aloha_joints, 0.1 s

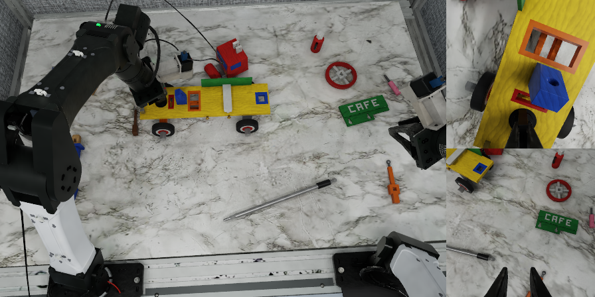R joints -25 55 56 -63 -33 -46, 234 -309 213, 58 33 -75, 49 -87 0, 23. L joints -14 115 94 -59 11 54, 402 165 92, 11 -24 -97, -93 -36 -2, 8. Camera -24 27 790, 38 -1 -93, -5 -100 -1
[-0.252, 2.011, 1.641, -1.028, 0.196, 0.935, 0.08, -0.435, 0.957, 0.977, -1.098, -0.581, -0.796, 0.25]

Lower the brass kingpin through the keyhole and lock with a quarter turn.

[-0.246, 2.072, 1.736, -1.129, 0.230, 1.162, 0.00, -0.435, 0.957, 0.977, -1.098, -0.581, -0.796, 0.26]
